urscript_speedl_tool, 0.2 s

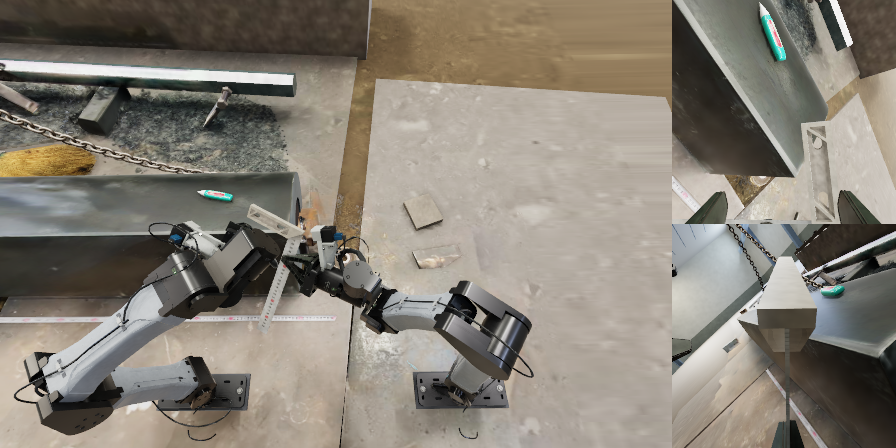R -128 774 358, -90 -2 44, 33 64 70, 2. L -210 674 352, -13 61 78, 50 -64 59, 67. Camera 1091, -2 87 50, 100 3 0

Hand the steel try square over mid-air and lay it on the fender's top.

speedl(in_tool([-0.015, -0.016, 0.030, -0.13, 0.10, 0.12]), a=5) # right
rq_move(255) # right
speedl(in_tool([-0.039, 0.065, -0.011, -0.12, -0.07, 0.02]), a=5) # left
rq_move(66) # left
